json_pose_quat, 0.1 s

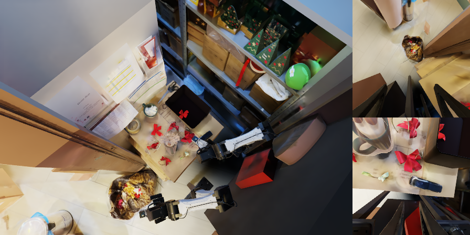R 185 7 133, 42 -4 -91, 12 -99 10, 30. L 150 464 127, 27 41 -87, 84 -54 0, 95. Camera 189 235 1351, 19 -20 -96, -72 -69 0
{"right": {"position": [0.185, 0.007, 0.133], "rotation": [0.036, 0.974, 0.071, 0.213], "gripper": 0.030}, "left": {"position": [0.150, 0.464, 0.127], "rotation": [0.119, -0.849, -0.464, -0.222], "gripper": 0.095}}

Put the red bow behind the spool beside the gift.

{"right": {"position": [0.190, 0.016, 0.161], "rotation": [-0.009, 0.966, 0.061, 0.252], "gripper": 0.032}, "left": {"rotation": [0.119, -0.849, -0.464, -0.223]}}
